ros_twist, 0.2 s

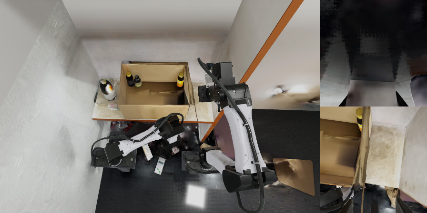R 246 -188 642, 54 9 -84, 17 -99 0, 47. L 73 -10 20, -41 13 -90, -28 -96 -1, 44. Camera -154 -14 1269, 46 3 -89, 4 -100 -1

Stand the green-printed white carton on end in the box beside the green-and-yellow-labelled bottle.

right_twist: {linear: {x: 0.000, y: 0.000, z: 0.000}, angular: {x: 0.00, y: 0.00, z: 0.00}}
right_gripper: {position: 0.047}
left_twist: {linear: {x: -0.040, y: 0.031, z: 0.115}, angular: {x: -0.03, y: -0.01, z: -0.05}}
left_gripper: {position: 0.000}
